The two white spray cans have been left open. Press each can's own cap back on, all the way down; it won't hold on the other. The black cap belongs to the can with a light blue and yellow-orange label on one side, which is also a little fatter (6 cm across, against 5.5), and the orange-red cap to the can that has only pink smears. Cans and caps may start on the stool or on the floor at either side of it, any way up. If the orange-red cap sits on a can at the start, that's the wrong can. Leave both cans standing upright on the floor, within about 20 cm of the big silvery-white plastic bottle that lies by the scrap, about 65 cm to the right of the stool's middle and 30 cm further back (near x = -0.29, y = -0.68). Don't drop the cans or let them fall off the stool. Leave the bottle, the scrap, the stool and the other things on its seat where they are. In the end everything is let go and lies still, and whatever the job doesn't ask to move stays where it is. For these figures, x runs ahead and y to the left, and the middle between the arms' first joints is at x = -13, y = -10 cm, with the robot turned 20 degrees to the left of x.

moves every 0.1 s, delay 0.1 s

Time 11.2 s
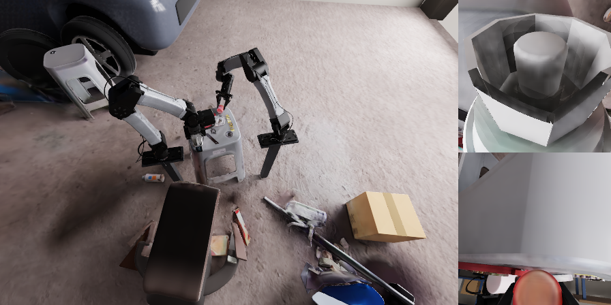C559 R484699450472573438595510470036 L451697400489594532404497473054

R499465503 L504468501
R499470503 L501478500
R500476502 L498488499
R499478503503500502490 L499490499
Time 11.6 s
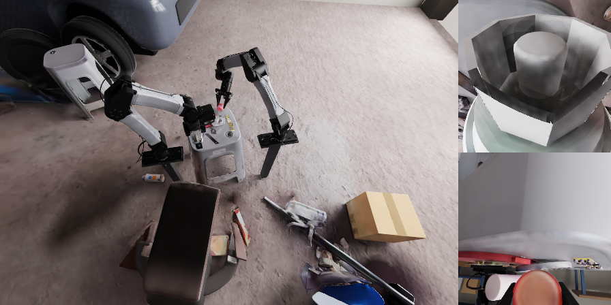C559 R484696450474572436595507470036 L451691400489594532404498474054

R499478504503500502490 L501490500
R498480504503500502490 L503490501
R499485503503500502490 L503491501
R500493502 L503493501
